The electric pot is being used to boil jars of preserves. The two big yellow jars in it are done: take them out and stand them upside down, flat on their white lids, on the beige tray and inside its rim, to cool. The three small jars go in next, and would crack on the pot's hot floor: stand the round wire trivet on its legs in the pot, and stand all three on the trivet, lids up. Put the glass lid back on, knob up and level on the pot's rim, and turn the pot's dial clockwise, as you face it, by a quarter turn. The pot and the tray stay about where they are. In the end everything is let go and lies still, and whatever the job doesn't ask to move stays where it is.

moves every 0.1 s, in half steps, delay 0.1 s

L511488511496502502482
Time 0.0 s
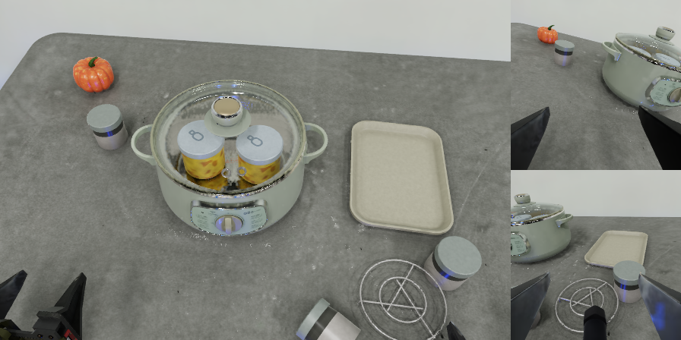C553 R567618287474520594596512524089 L440623301522525594595474485089

L520476522495506507482
L529452536495506508490
L534438545497508510500
L536438547495508512500
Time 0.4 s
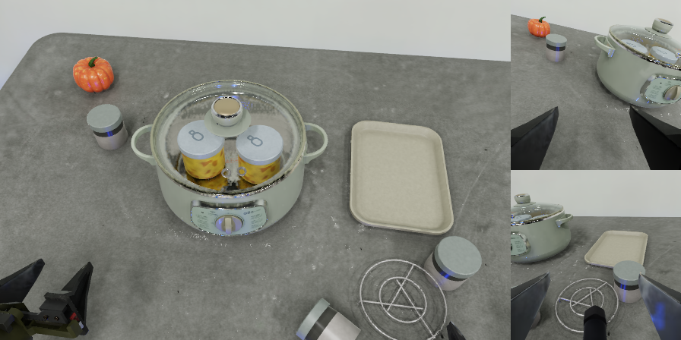C553 R567618287474520594596512524089 L445620305525533591596476483071

L536442547493508513500
L538446545491510513500
L536452543489510513500
L538454543489510513500
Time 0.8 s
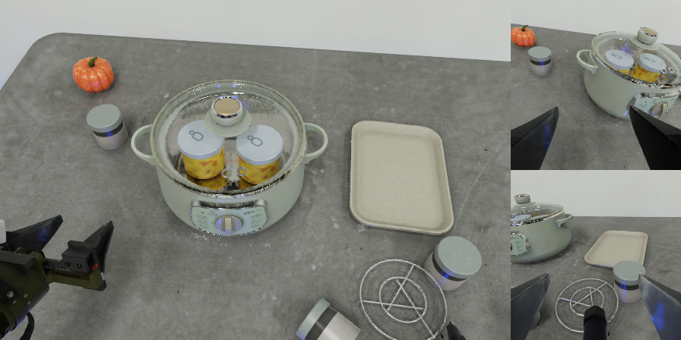C553 R567618287474520594596512524089 L452610314528541587596482477071

L538456543487510513500
L538460543487510513500
L540466545487510513500
L542472546487510515500
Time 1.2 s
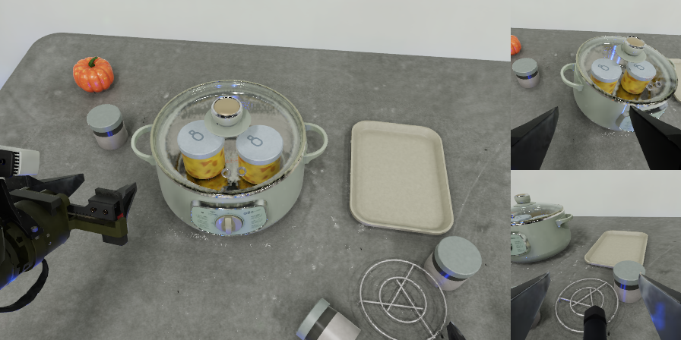C553 R567618287474520594596512524089 L460601322531550581595486472071

L542474546487510515500
L544480548487510513500
L545484550487510513500
L547492550487510513500
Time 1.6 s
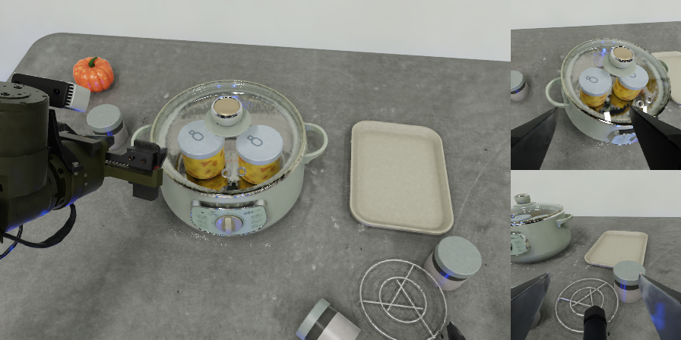C553 R567618287474520594596512524089 L469596332532559574594491467071

L549496550487510513500
L549500550487510513500
L547502550487512515500
L527504530493508511500
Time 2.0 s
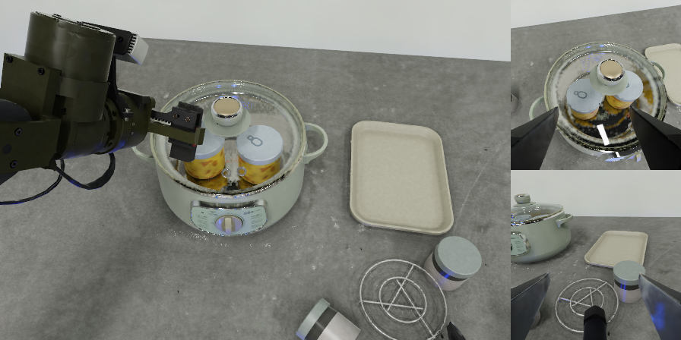C553 R567618287474520594596512524089 L478595342532567567592495461071

L524506526493506509500
L531502531493506509500
L533504533493508509500
L518508519495506507500
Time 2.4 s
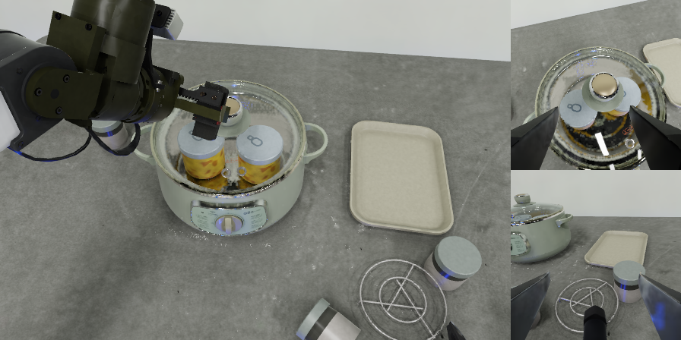C553 R567618287474520594596512524089 L484595348532572562590497457071

L513506515494504505500
L518504517494504505500
L518506517496504504500
L517508513496504504500
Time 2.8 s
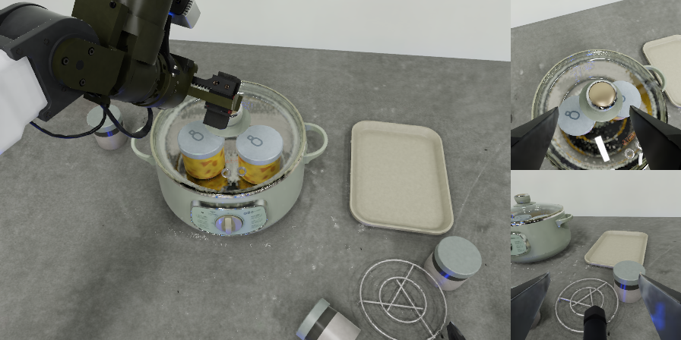C553 R567618287474520594596512524089 L486595351531574560590499456071

L515504513496504504500
L513504513496504504500
L513506513496504504500
L513506513496504504500
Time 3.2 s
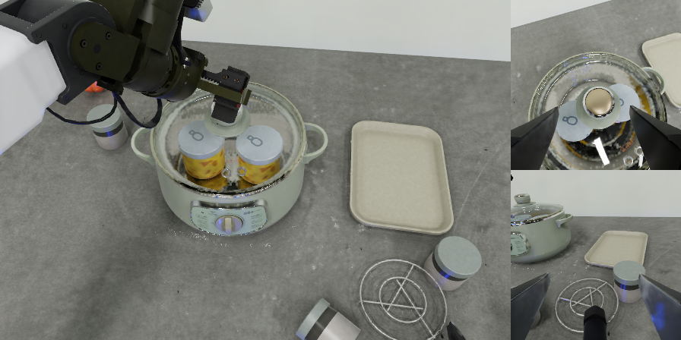C553 R567618287474520594596512524089 L489595353530576558589500454071

L511506507
L506506503
L504506502
L504506504
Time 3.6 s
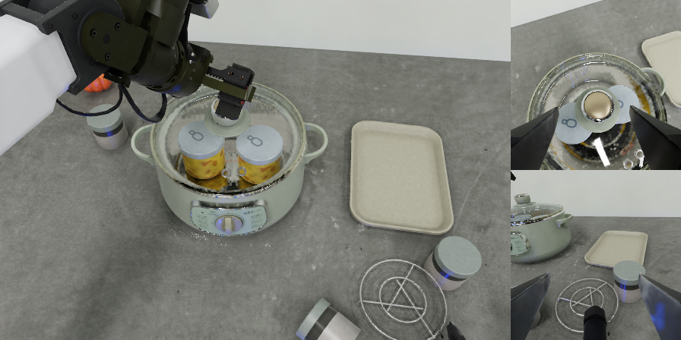C553 R567618287474520594596512524089 L490595354530577557588500453071

L504506504
L504506504
L504504502
hold
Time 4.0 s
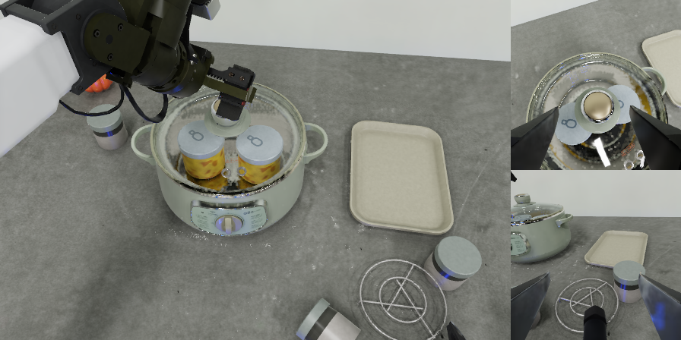C553 R567618287474520594596512524089 L490596355530577556588500453071

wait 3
L507510507
L514522517
L516532519
L514532517
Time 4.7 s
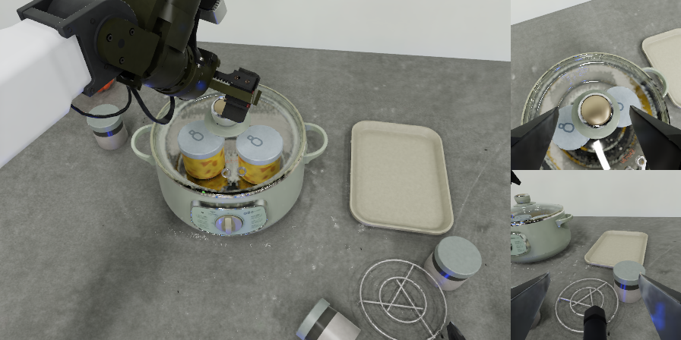C553 R567618287474520594596512524089 L492599356530577556588500453071

L509524511
L505522508
L502522504
L502520504
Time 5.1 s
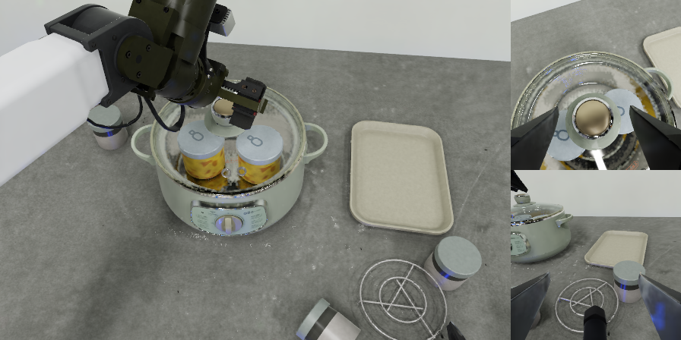C553 R567618287474520594596512524089 L493604358530577556588500452071

L500512504
L500510502
L498514502
L498514500
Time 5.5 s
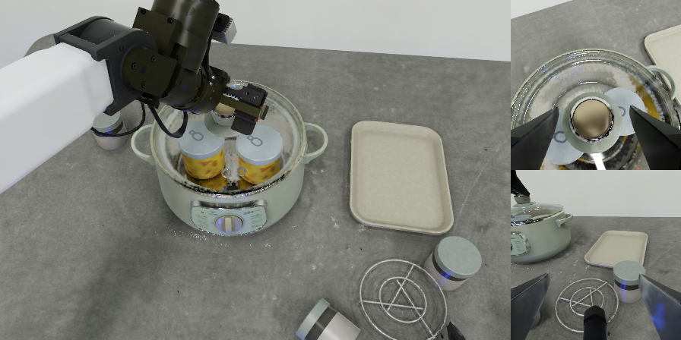C553 R567618287474520594596512524089 L494606358530577556588500452071

L498510502
L498510502
L498506502
hold
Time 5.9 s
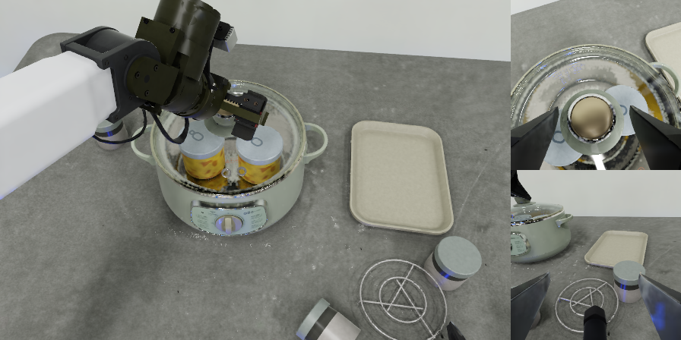C553 R567618287474520594596512524089 L494609358530577556588500452071

L498498502500500498460
L498498500500500498460
L498498500500500500460
L500498500500500500460
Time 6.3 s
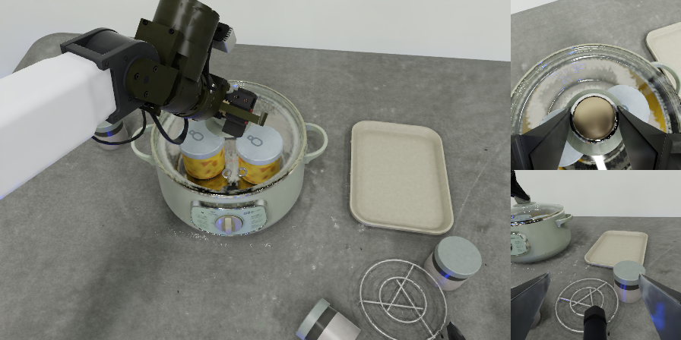C553 R567618287474520594596512524089 L493609358530577556588500452045

L500500500500500500460
L500498500500500500460
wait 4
L500480500
L500462500
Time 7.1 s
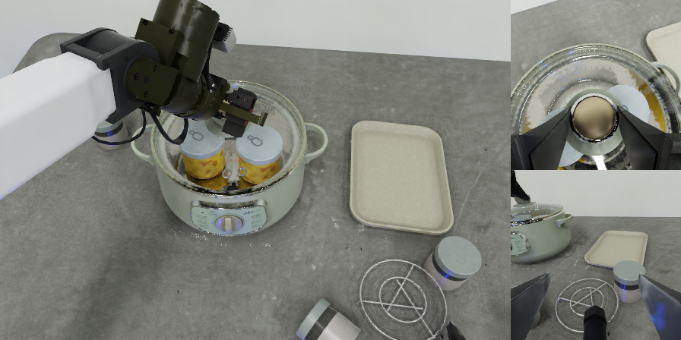C553 R567618287474520594596512524089 L493609358530578555588500452045

L496444496502498498490
L493430493504496496490
L483424489508494495490
L473420484512492495490
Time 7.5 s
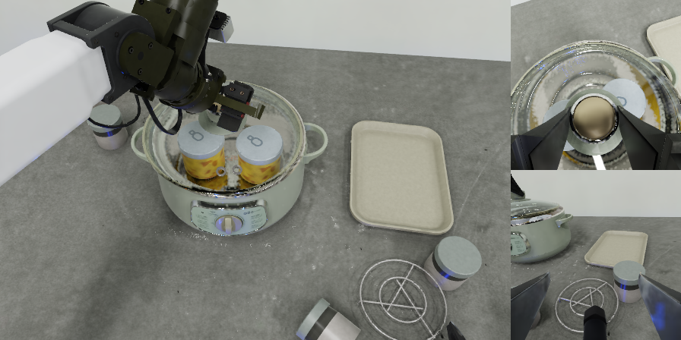C553 R567618287474520594596512524089 L491604356527581551588500453045

L456432476512490495490
L445446473510490495490
L443462469508490497490
L443468467508490497490
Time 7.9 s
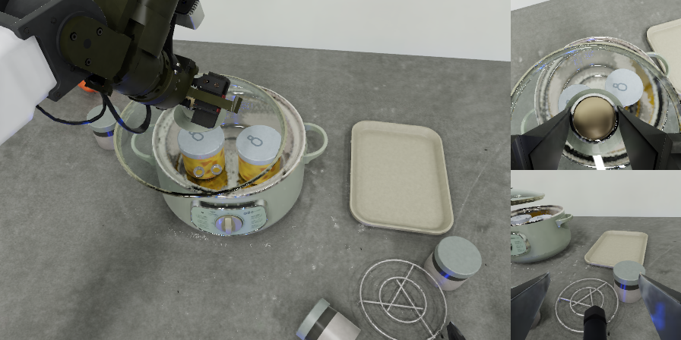C553 R567618287474520594596512524089 L483596348526581553590500457045

L443468467510488495490
L447470467512490495490
L445472469512490495490
L447472471512490495490
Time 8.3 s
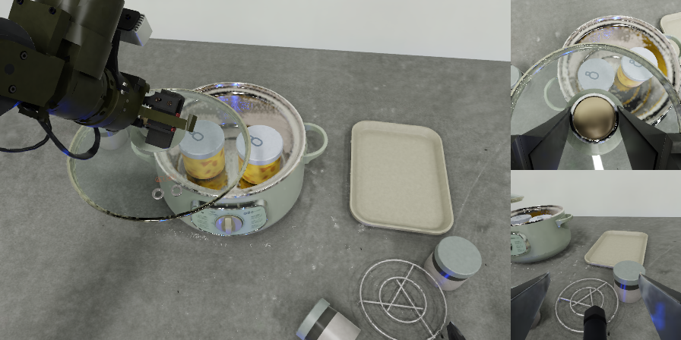C553 R567618287474520594596512524089 L471596339522582554593500463045

L447472473512490495490
L447474471512492497490
L445478469512492497490
L445478467510492497490
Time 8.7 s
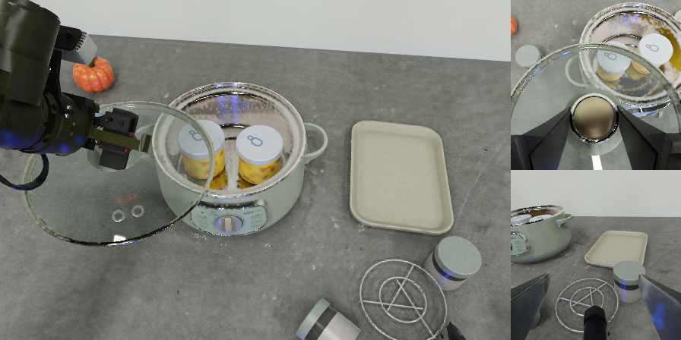C553 R567618287474520594596512524089 L460595331518581556595500469045

L447482467510492497490
L447486467510494497490
L449500468510494497490
L453510470510494497490
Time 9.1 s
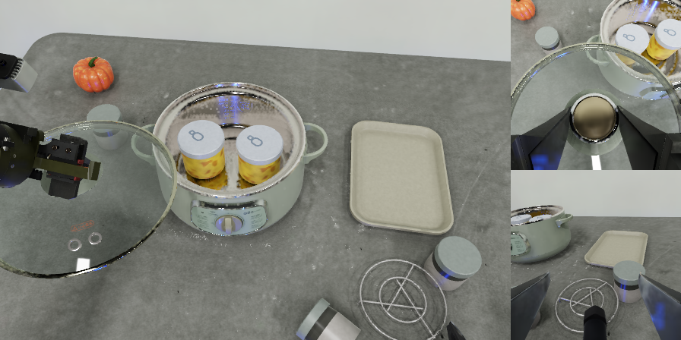C553 R567618287474520594596512524089 L448596322515581556597499475045

L460522477512494499490
L467526485514494499490
L473532494514494499490
L480538500514494497490
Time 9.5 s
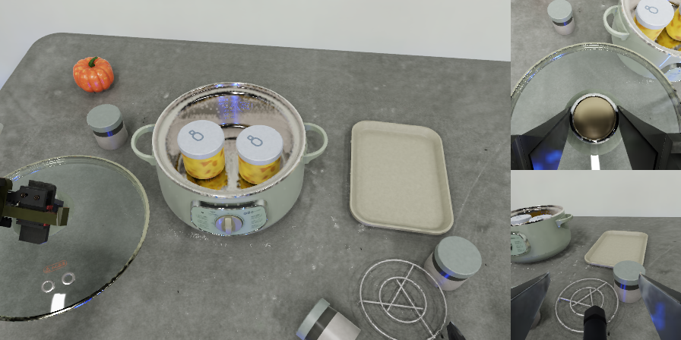C553 R567618287474520594596512524089 L440605314511582556598500481045

L484542505514494497490
L489542509516494499490
L489542511516492499490
L487542513516490499490
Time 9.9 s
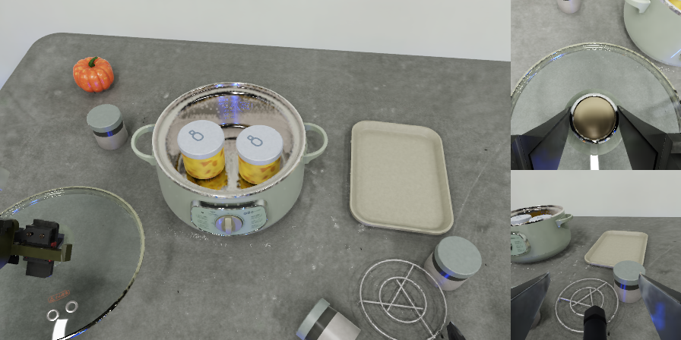C553 R567618287474520594596512524089 L436619311509583556599499485045

L485542513516490499490
L485538515516490501490
L490512519516494501490
L492506521516494501490
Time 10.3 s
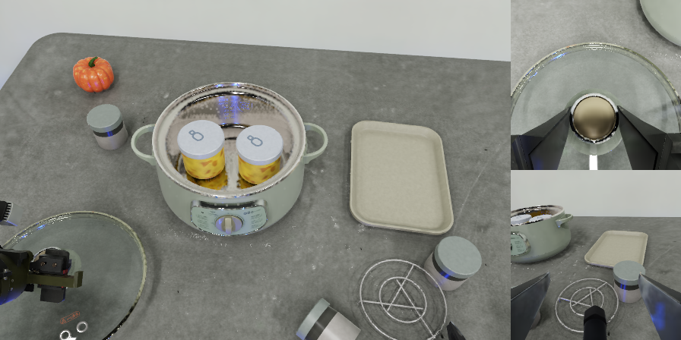C553 R567618287474520594596512524089 L434632308506583556599499490045

L494508523516494499490
L494510519514494499490
L494506519514496501490
L496498522514496501490
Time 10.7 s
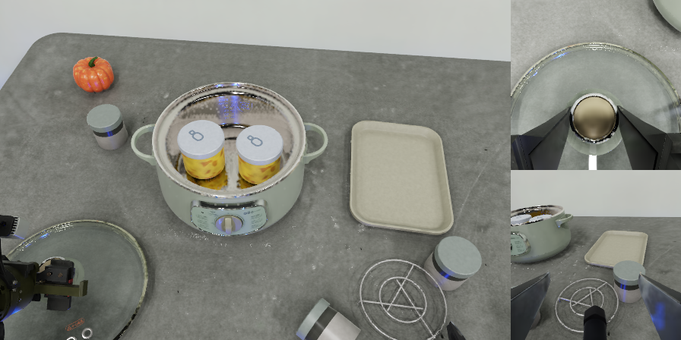C553 R567618287474520594596512524089 L434638308505582556600499492045

L496494524514496501490
L496490522514496501490
L498492518512498501490
L497496516510498499490
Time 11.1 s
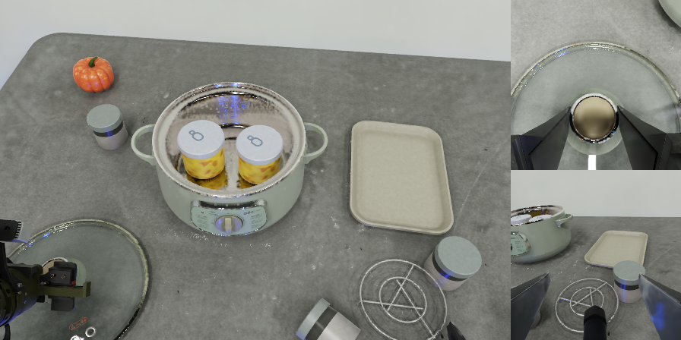C553 R567618287474520594596512524089 L433640309504581558600500493045

L497498514510498499490
L497500512508498499490
L499500512508498501490
L501496510506500499490
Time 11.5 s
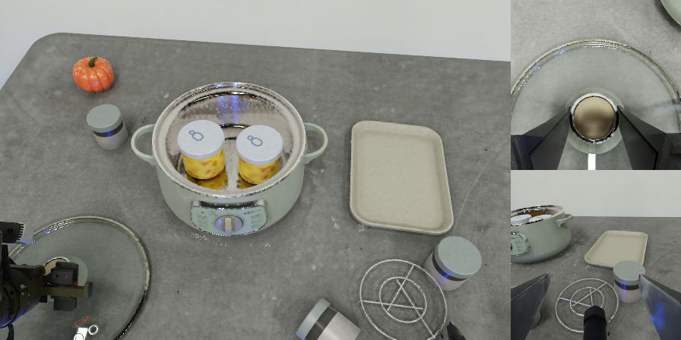C553 R567618287474520594596512524089 L433641310504580560600500493045

L499496508
L498496504504500500522
L498496504504500500522
L500498504504500500518
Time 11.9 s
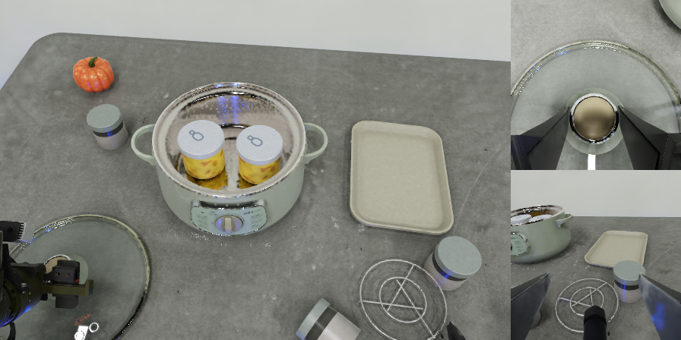C553 R567618287474520594596512524089 L433641311504579561600500494055

hold
hold
hold
hold
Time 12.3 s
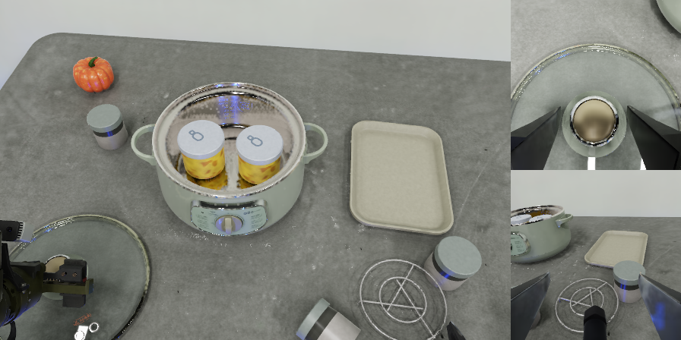C553 R567618287474520594596512524089 L433641311504578562600500494065

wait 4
L500482500
L498462500
L506452503498506500500
L517452507496512500500
L533458513496520500500
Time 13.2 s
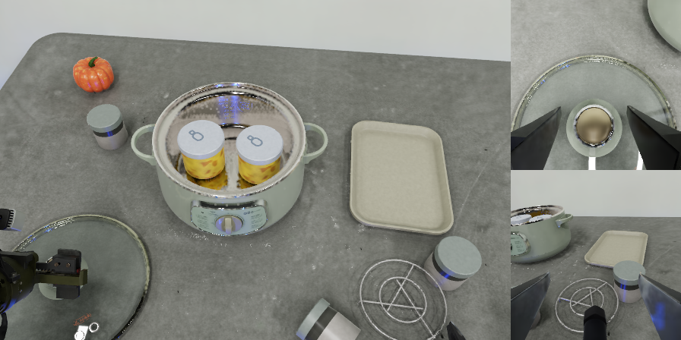C553 R567618287474520594596512524089 L433634312505577563600500492065

L544462520496524502500
L552466525494526503523
L557464527496526500523
L557466529496526500512
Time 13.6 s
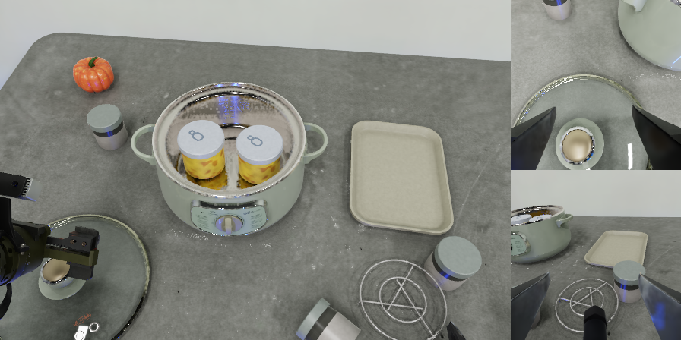C553 R567618287474520594596512524089 L441625317513578561598501478081

L557466529496526500500
L557466529496526502500
L559466527496528502500
L559468527496528500500
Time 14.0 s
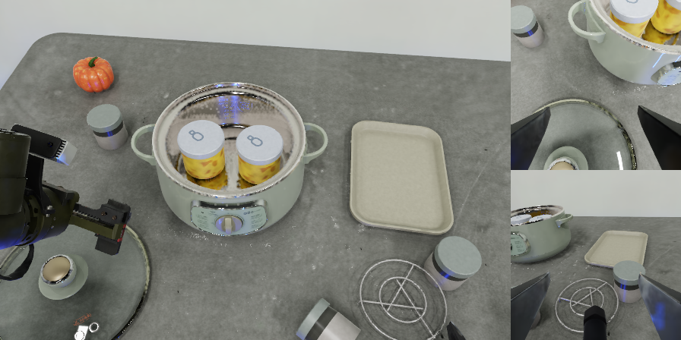C553 R567618287474520594596512524089 L452618324522579557593501463087

L559470529496526500500
L561474529496526500500
L561478531496528502500
L563484531496528502500
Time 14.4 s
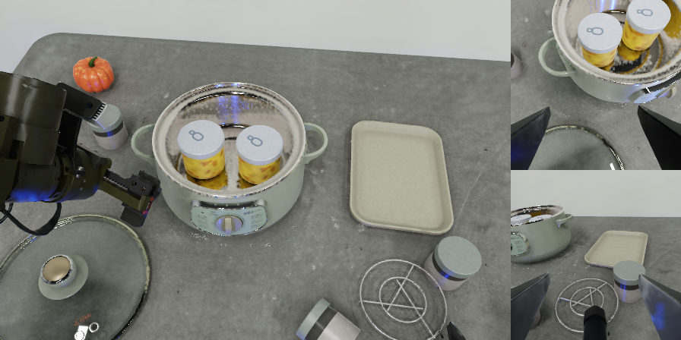C553 R567618287474520594596512524089 L463612331531580552586501448087

L563488531496528502500
L565492530496528500500
L565496532496528500500
L565502530496528500500
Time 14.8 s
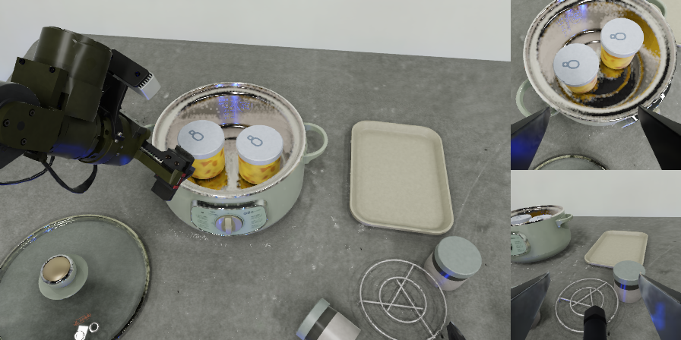C553 R567618287474520594596512524089 L475609339538580546576501435087

L565506530496528502500
L565508530496528502500
L567508530496528502500
L561510527496526500500
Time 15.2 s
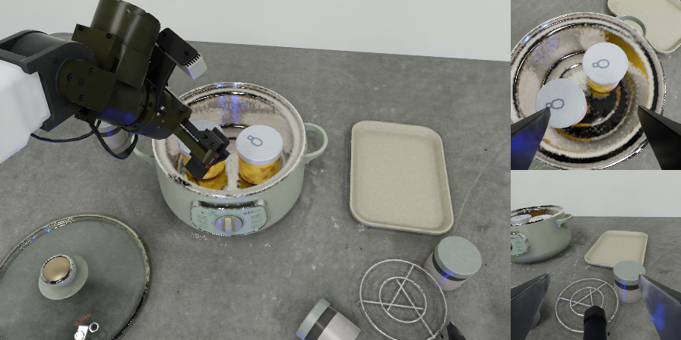C553 R567618287474520594596512524089 L487609346544581539564502423087

L552510519494522501500
L541510514494518501500
L525510506496512500500
L520510502496510500500
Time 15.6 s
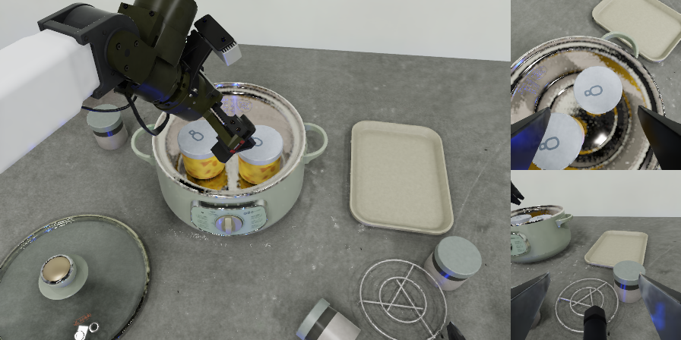C553 R567618287474520594596512524089 L496610351548581532554501416087

L523508506496510500500
L525508506496510500500
L520510502496510500500
L518510500496510500500
